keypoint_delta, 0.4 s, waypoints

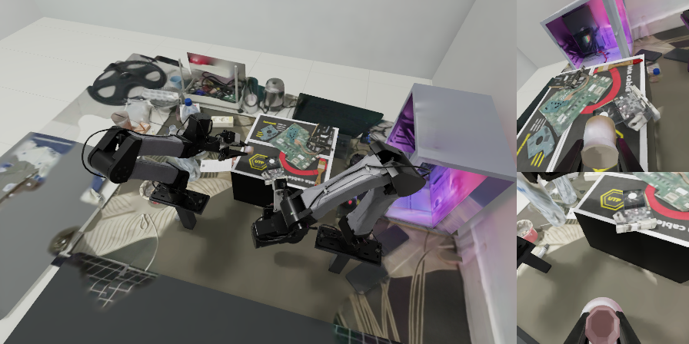R 48 750 449, -22 64 74, 98 13 17, 24. L -50 746 702, 95 29 6, -7 39 -92, 30. Camera 1083, 0 78 62, 100 0 0

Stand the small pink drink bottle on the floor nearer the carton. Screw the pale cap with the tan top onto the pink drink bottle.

R464587450496491503483486507 L547455468483463418504442383
